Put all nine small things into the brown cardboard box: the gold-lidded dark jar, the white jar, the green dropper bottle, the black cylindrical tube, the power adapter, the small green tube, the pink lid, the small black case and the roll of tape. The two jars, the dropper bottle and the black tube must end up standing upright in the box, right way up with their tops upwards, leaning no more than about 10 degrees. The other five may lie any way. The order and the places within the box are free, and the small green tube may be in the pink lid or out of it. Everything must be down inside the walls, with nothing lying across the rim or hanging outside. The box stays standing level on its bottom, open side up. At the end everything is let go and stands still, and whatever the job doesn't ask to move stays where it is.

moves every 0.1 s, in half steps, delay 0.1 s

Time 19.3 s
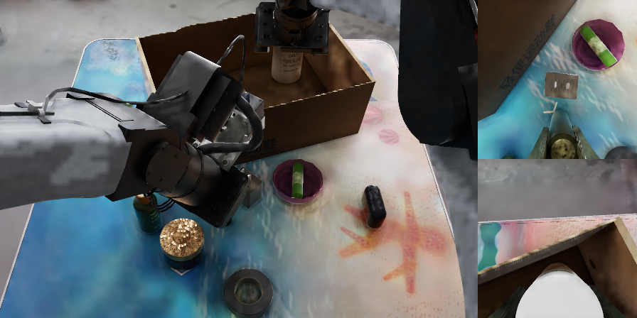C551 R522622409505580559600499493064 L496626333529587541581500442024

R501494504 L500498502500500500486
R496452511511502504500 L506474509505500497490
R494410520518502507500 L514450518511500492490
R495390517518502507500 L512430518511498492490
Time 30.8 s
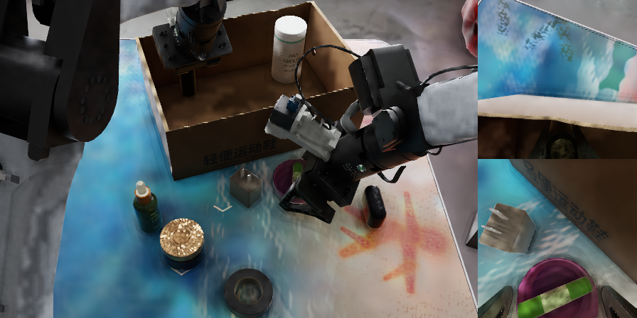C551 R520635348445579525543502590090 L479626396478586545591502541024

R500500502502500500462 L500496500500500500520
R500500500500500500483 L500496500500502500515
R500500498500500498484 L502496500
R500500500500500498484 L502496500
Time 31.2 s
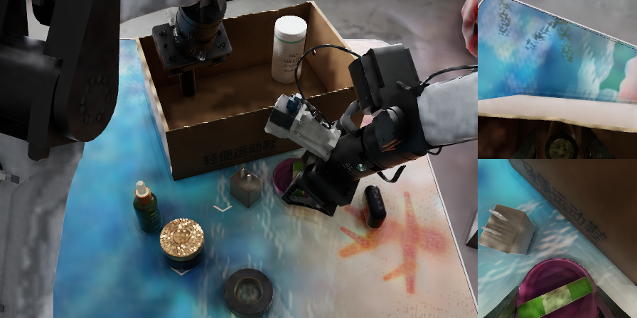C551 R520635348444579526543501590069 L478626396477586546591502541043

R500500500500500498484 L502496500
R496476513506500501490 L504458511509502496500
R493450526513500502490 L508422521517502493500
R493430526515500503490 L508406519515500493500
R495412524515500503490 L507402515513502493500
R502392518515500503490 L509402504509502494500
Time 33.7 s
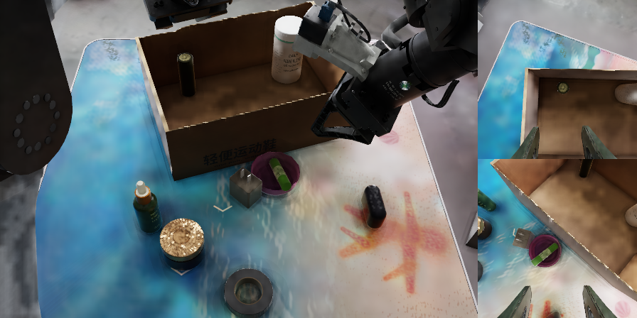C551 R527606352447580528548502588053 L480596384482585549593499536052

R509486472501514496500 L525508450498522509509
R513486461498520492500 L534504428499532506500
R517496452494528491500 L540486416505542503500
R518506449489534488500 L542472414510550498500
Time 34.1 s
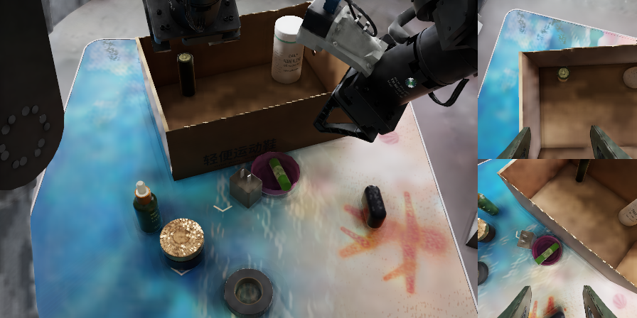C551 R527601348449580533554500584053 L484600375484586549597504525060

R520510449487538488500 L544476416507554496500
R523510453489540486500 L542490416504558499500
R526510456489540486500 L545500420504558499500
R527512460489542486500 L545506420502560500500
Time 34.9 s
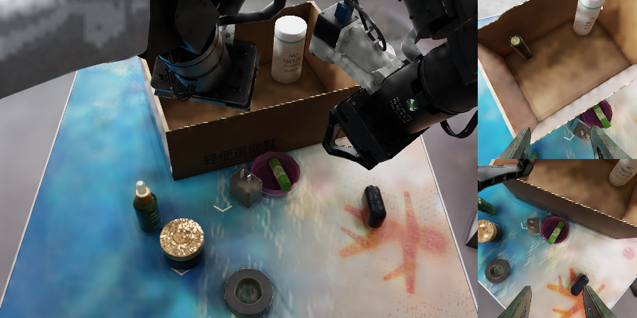C551 R530597334467586538578502563053 L495601353514582556596503473060

R529508462491542487500 L542546434502560498500
R530508465492540489500 L536554446501556496500
R527506474494534491500 L528550456499548496500
R523504481498528492500 L522542465499540496500
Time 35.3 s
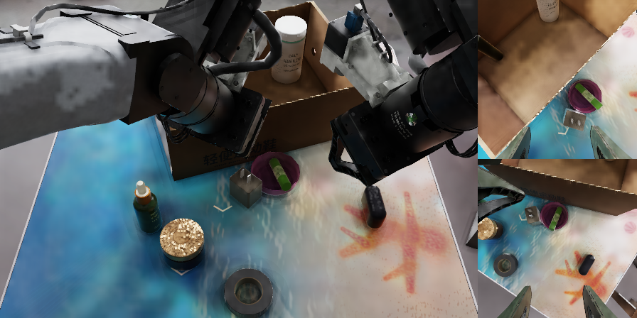C551 R532596328476589538587502550053 L499610346527581552587503450060

R519502484500524492500 L520530476501532496500
R518500486501520494500 L516524480501526496500
R518500490501516494500 L511524484499520496500
R517500493503514493500 L507522486499518496500
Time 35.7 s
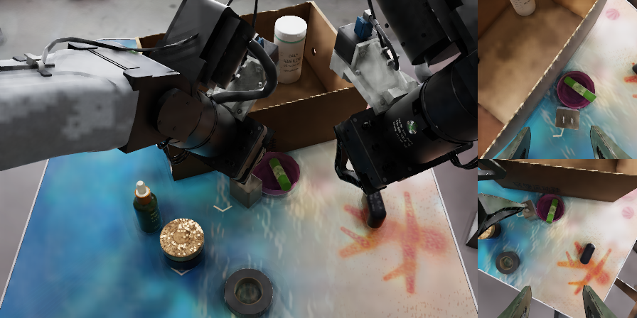C551 R533596325480590537590502543053 L501615344534580549580503440060

R513500495503510493500 L504520487499514496500
R513498495503510495500 L504522487497512496500
R513498495503508495500 L504522489497512496500
R511496494505508495500 L504524491497512496500
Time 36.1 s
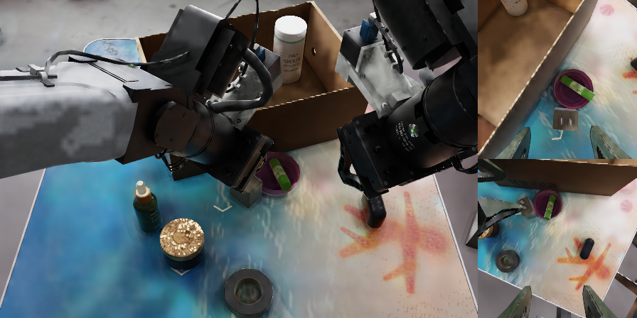C551 R534596324481591537592503540053 L501617344537579548577503437060

R511496494505508495500 L502524489496510499500
R512498498505508495500 L502522487494508499500
R513498502505506493500 L502516489496506499500
R511500502505504493500 L502512491495506497500
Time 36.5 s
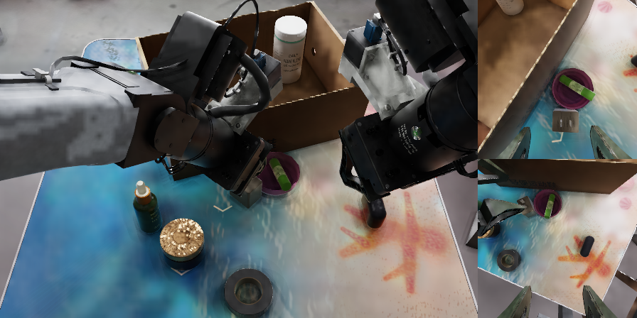C551 R534596323482591538592502539053 L502618343537580548576503435060

R509500502505504495500 L502512489495506497500
R509500504505504495500 L502512491495506497500
R509500502503504495500 L502510491
R506502501 L503506495
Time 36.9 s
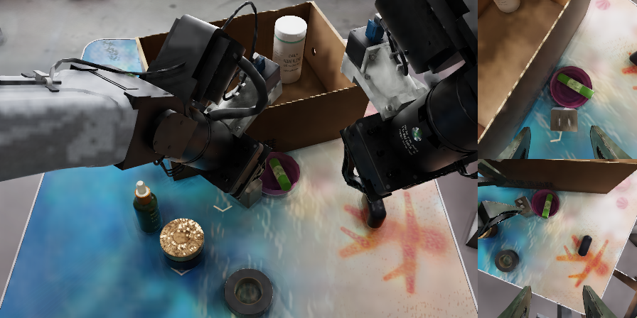C551 R535595323484591539593500537053 L502620343539580545575501434060

R504502501
hold
hold
hold
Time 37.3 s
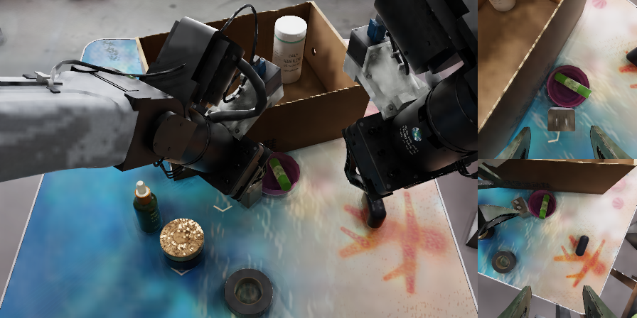C551 R535595323485591540593499537053 L502620342540580545574500433060

hold
L500516500
L502532500
L499548496
L499550494
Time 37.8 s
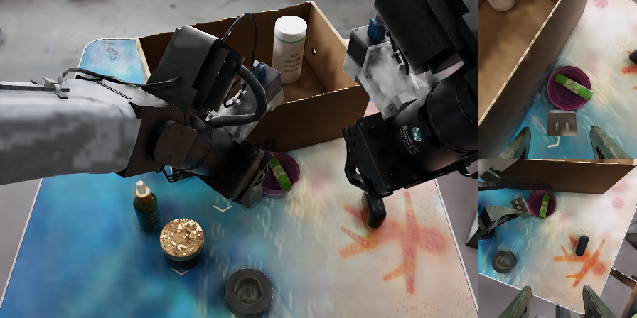C551 R535595323485591540593499537053 L502624343541579545574501433060

L499542496
L500532498
L500520498
L500516498
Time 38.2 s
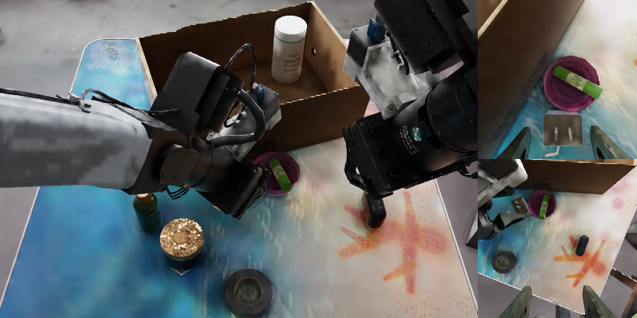C551 R535595323485591540593499537053 L502630342540580545574500433060

L502514500
L502516500
L500518498
L500512498
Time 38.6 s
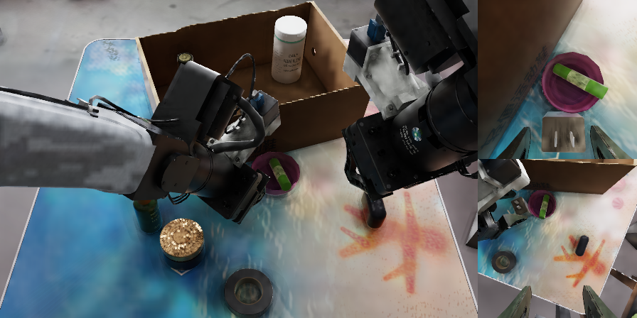C551 R535595323485591540593499537053 L502633342540580545574500433060

L500510498
L502510500
L502508500
L500506498
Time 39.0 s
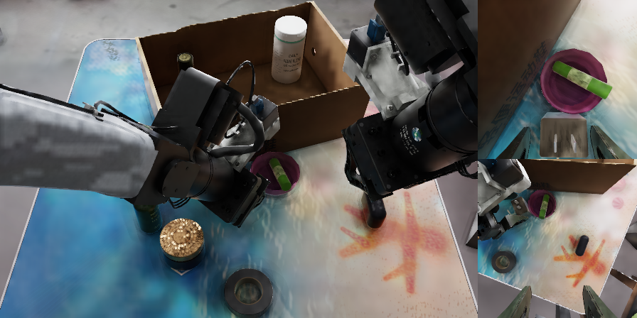C551 R535595323485591540593499537053 L502635342540580545574500433060

hold
hold
hold
R498500498500500500528 L502498500500500502462
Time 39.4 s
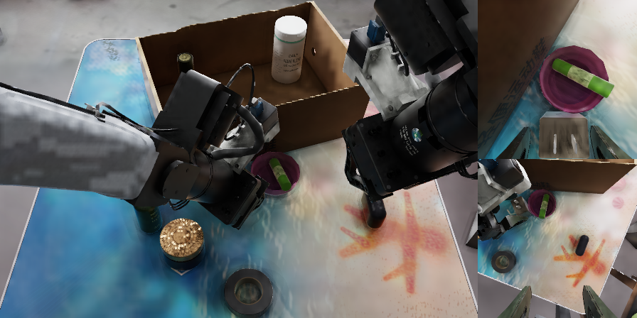C551 R535596323485591540593499537053 L502635342540580545574500433060

R498500498500500500528 L502498500500500502462
R500500500500500500514 L502498500502500500482
L500498502502500500486
L500498502500500502486
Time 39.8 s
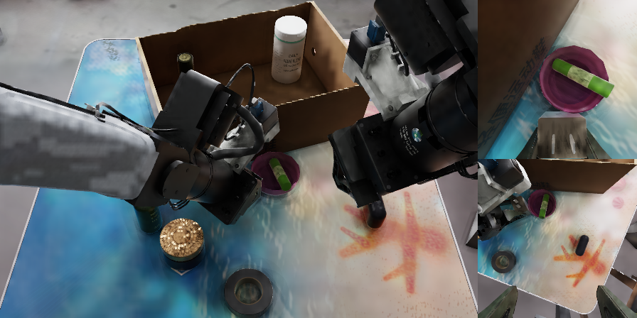C551 R535596323485591540593499537081 L502635342540580545574500433037

L500498500500500502486
L509470513507500496490
L515444524513500493490
L513424522513496491490
L515404522513494491490
L515382522514486489490
L515372522512478489490
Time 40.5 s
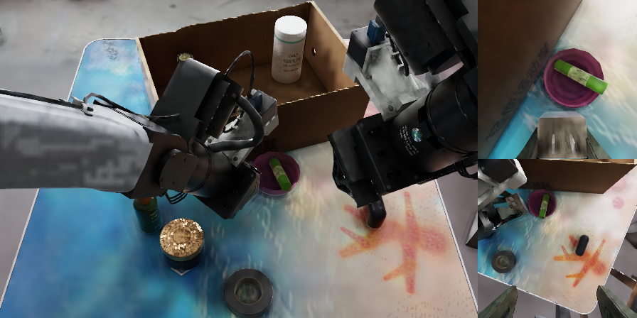C551 R535596323485591540593499537081 L501628342538581545575501434037

L514388520512478489490
L508388521512468489490
L499386515506460491490
L499398516508464490490
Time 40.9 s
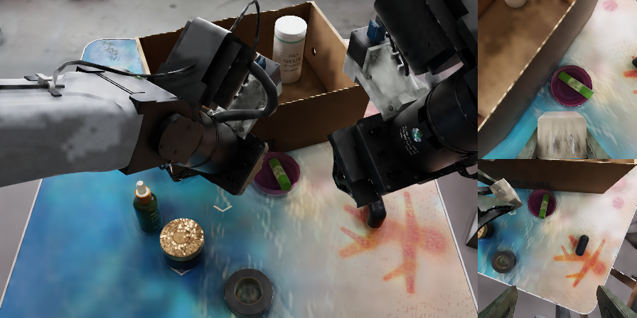C551 R535596323485591540593499537081 L501616341531582548583502444037

L496392529512460487490
L488394531509454492490
L482396544509448492490
L480398561511444492490
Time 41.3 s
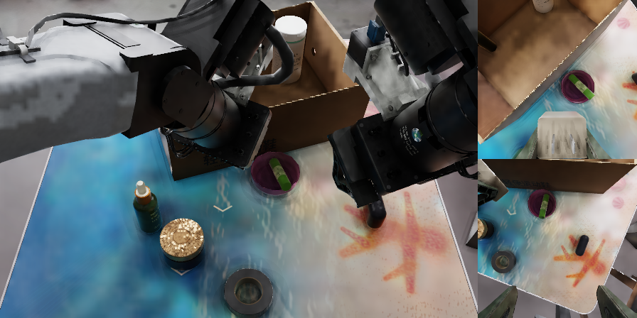C551 R535596323485591540593499537081 L499603343521582554592502461037

R489510494500496500500 L470426573509442494490
R477518488500492500500 L465446578505442495490
R457530480500482500500 L456462586505440497490
R444538477500478500500 L453468593507440496490
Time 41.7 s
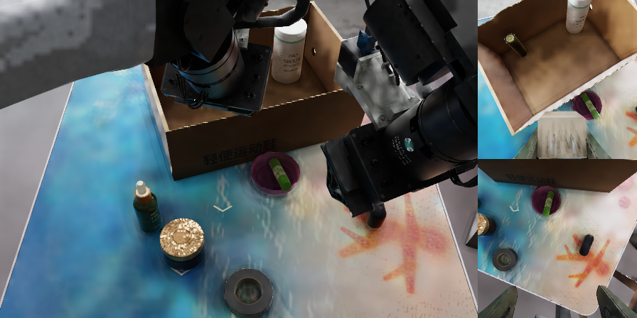C551 R532599321483591538591499543081 L495597353505582557599503486037

R440544473500472500500 L453476593509442496490
R439546471500468498500 L451484593509444496490
R460534482498476498500 L465482568509458496490
R462536481497474496500 L466494564509460496490
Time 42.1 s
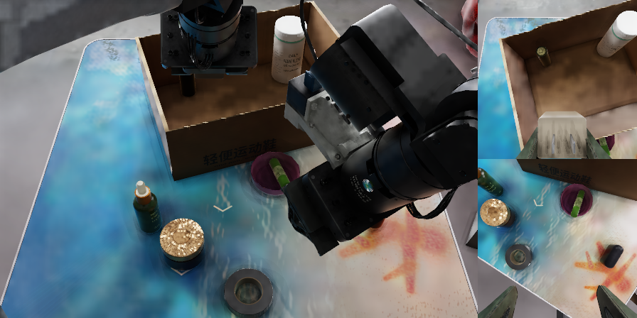C551 R522605316476591535582500557081 L489598366490582557599504511037

R455538480497470496500 L466504566507458496490
R457536480497470496500 L466506564508462498490
R459538478497470496500 L467526558508462498490
R457536478498472498500 L472532553508464498490
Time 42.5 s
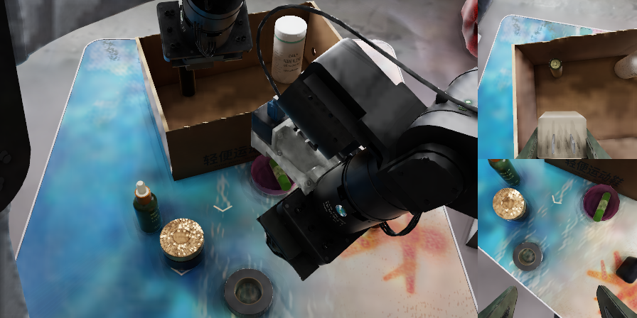C551 R516610314472591532574499567081 L486603374481582554596505527037

R456538476497472496500 L474534554510466498490
R467532480497478496500 L477524546510470498490
R470528484497480496500 L482516534512478498490
R473526487497484496500 L489508529514482497490
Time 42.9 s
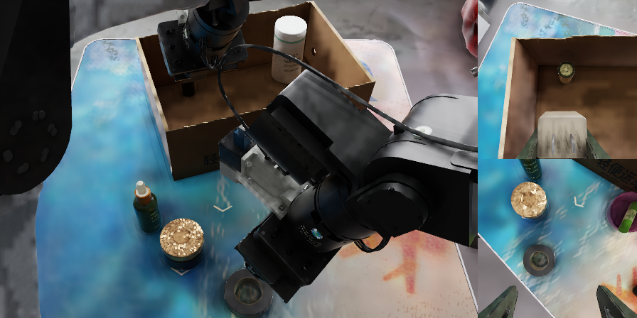C551 R510615311469591528565499576081 L483612379474582551592505538037

R473526487497484496500 L488510521510486498490
R477524486498486498500 L486520511504488501490
R481520487498488498500 L485526507502490502490
R484516491498490498500 L482526504501490504490
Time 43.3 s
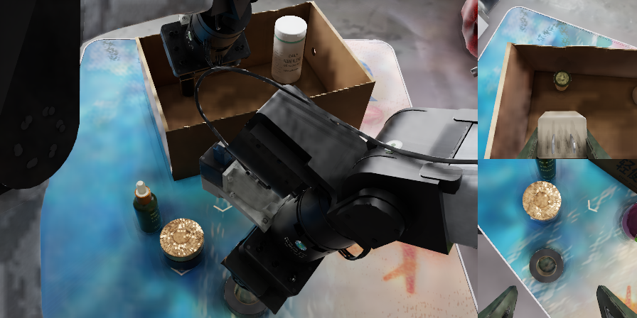C551 R506617310468591526560499580081 L484613381474580554591501541037

R484516491498492498500 L482524502501492504490
R484516491498492498500 L482524504501492504490
R484518491498492498500 L484524503501492504490
R486516493498494498500 L484522503500492502490
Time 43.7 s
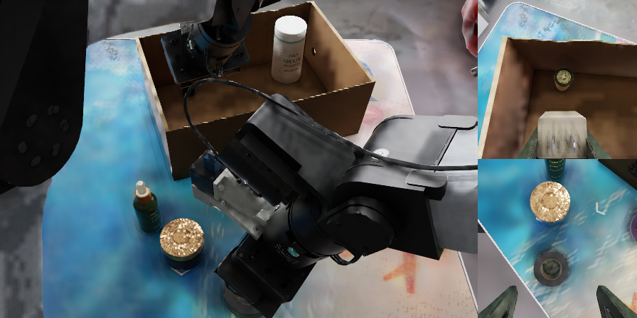C551 R504619309467591525558499581081 L484616381474580554591502542037

R491514494 L484516501500492502490
R495510495 L484510501500494502490
R495508497 L486506503500494502490
R495508497 L486506503500494502490
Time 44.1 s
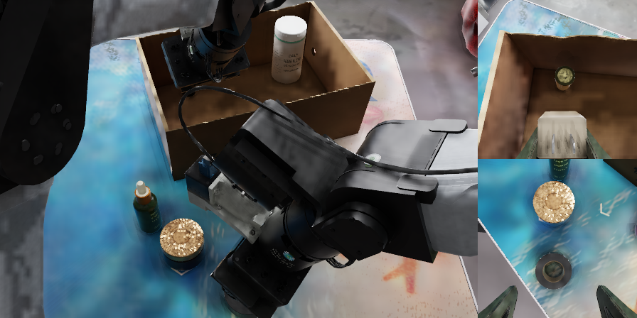C551 R504619308467591524557499582081 L484617381473580553590502543037

R495508497 L486506503500494502490
R495506497 L488506502500494502490
R498504498 L490504502
L494502501
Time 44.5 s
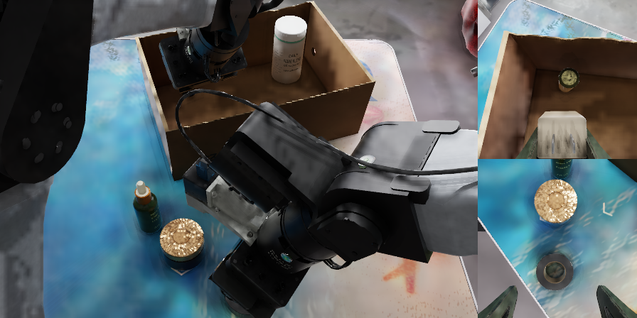C551 R503620308467591523557499582081 L482618381472580553589502545037

hold
hold
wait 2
R500516500 L503518505
R498534498 L504536509
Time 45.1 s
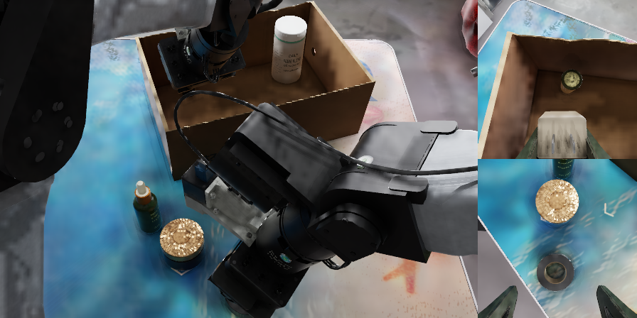C551 R502621308466591524556499583081 L482618382471580553589502545037

R501548496 L502552510
R503548495 L499556504
R504540497 L499546504
R502530498 L501534504
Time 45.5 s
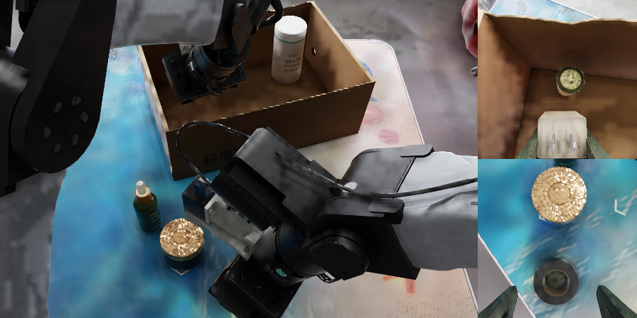C551 R502629308466591523556499583081 L482627384471580553589502546037

R502518498 L503520504
R502516498 L502518502
R500514500 L502516502
R502518500 L500520500
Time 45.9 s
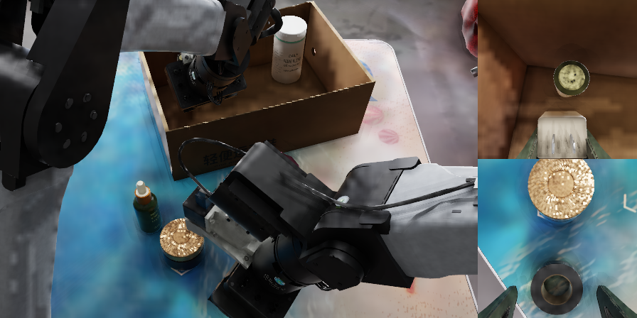C551 R502632308466591523555499583081 L482630384471580553589502546037

R502516500 L500520498
R502512500 L500516498
R502510500 L500514498
R500512500 L502514500
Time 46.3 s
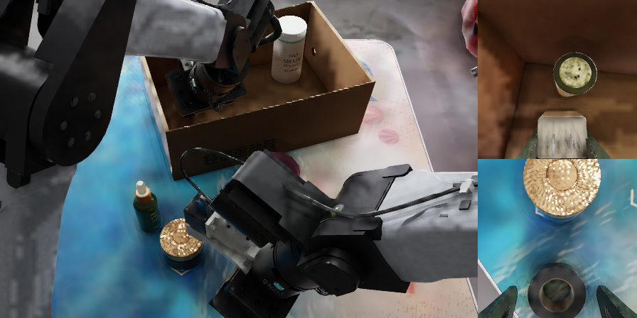C551 R502634308466591523555499583081 L482632384471580553589502546037

R502508500 L502510500
R502504500 L502508500
hold
hold
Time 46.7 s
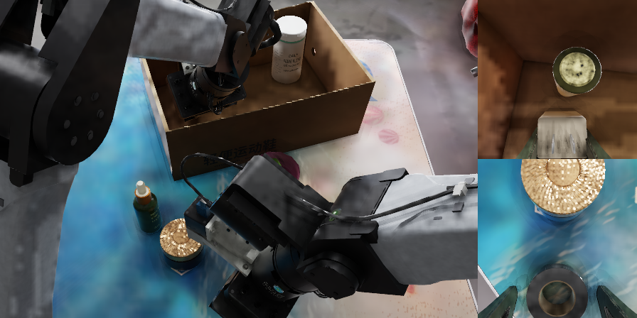C551 R502635308467591523555499583081 L482634384471580553589502546037

hold
R500500500500502498462 L502502500500502500515
R500500502500502498462 L502502500500502500515
R500500502500502500482 L500502500498502500511
R500498502500502500486 L500500498
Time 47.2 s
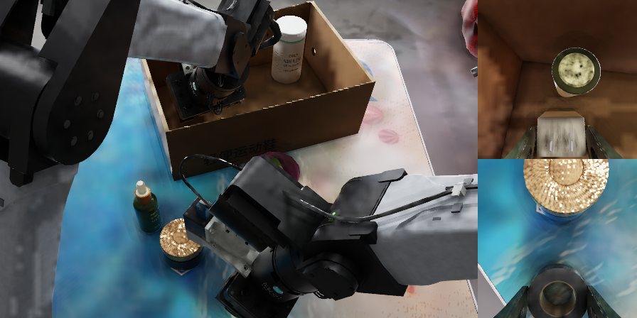C551 R502635307466592522555500583058 L482634384471580553589502546051

R500498502500502500486
R500500502500502500486
R489476508503504504490 L506468511507504496500
R479454516506504509490 L513434524517504493500
R479432518508504509490 L513414522517504493500
R478414523511502512490 L512396518515502493500
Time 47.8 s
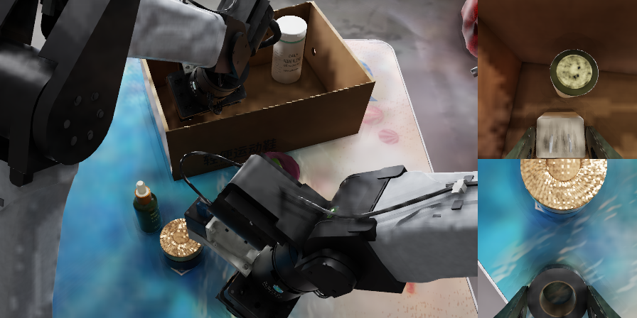C551 R503634307469593521557500582058 L482633384471579554589502545051

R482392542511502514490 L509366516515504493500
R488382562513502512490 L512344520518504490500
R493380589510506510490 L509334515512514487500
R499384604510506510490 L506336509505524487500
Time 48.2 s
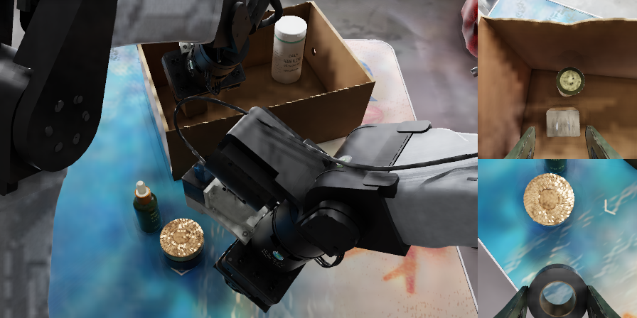C551 R503620313470592523560500580058 L482620383471580552590504543051

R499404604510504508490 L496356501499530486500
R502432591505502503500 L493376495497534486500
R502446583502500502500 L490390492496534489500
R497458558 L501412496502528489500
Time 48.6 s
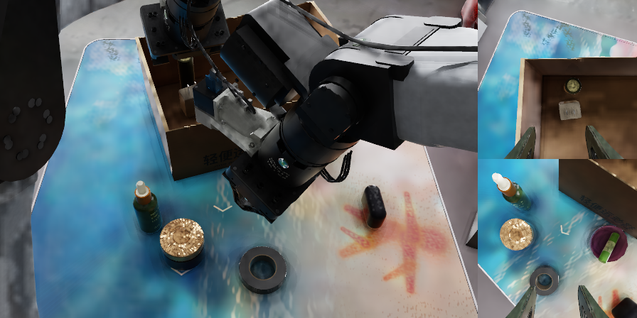C551 R505609329472592527566499575043 L477606381480586548595505531051

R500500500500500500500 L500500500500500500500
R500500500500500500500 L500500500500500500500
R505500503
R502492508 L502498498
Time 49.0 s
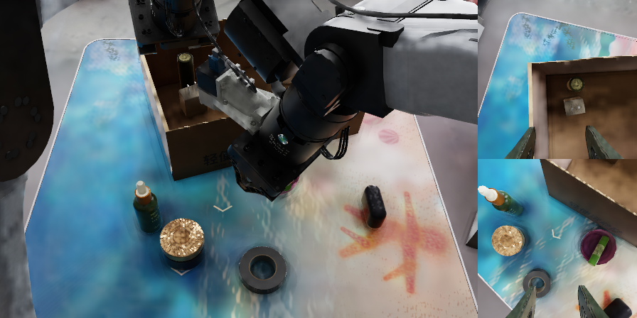C551 R505608331472592526567499574043 L476605382481586547596505529051

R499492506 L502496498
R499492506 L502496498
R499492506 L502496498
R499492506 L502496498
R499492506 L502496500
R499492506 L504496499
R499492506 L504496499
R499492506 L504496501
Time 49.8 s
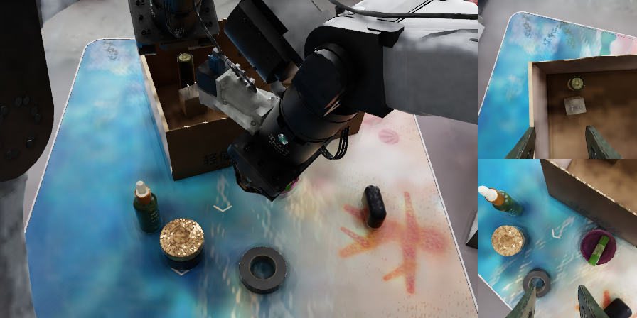C551 R505608331472592527567499574043 L476605381481586547596505529051

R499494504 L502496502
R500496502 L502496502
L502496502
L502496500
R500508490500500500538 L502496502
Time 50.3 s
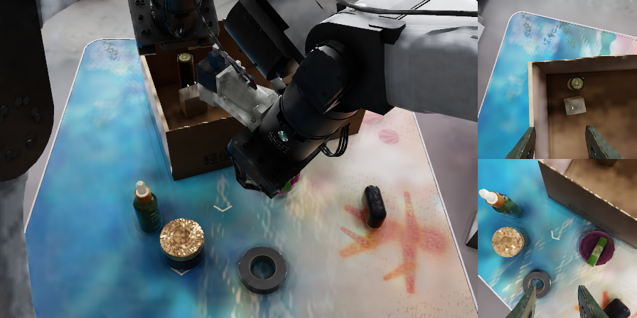C551 R505608332472592527567499574043 L476605381481586547596505529051

R502518477500500502538 L502496502
R503536456500498502518 L502496502
R512548440 L502496502
R509548435 L502496502
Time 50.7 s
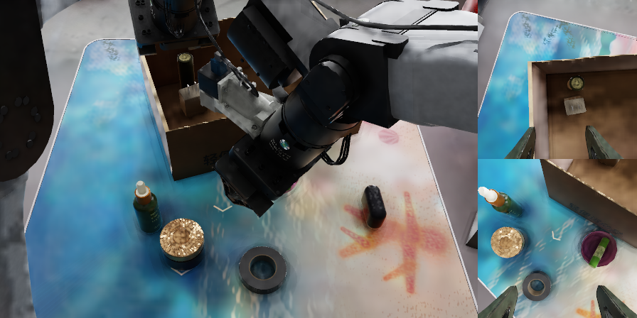C551 R505611328470591527566499575081 L476605381481586547596505529051

R509540445 L502496502
R509536455500502500500 L502496502
R511532461 L502496502
R511528465 L500496502
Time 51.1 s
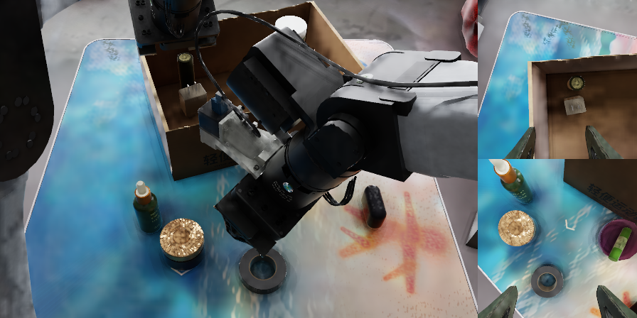C551 R505616322469591527565500576081 L476605381481586547596505529051

R512524469 L500496502
R511522475 L500496502
R509522476 L502496502
R509522476 L500496502
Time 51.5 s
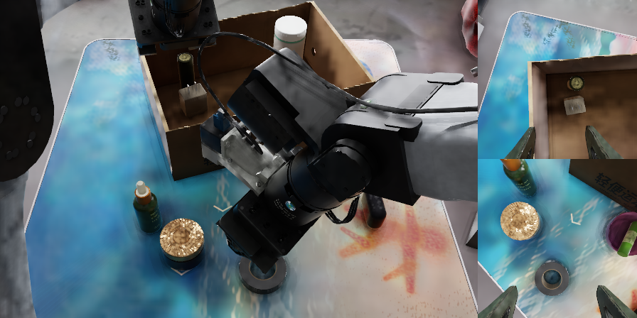C551 R506618319469591527565500576081 L476605382481586547596505529051

R511522473
R512518477
R511516482
R509514486
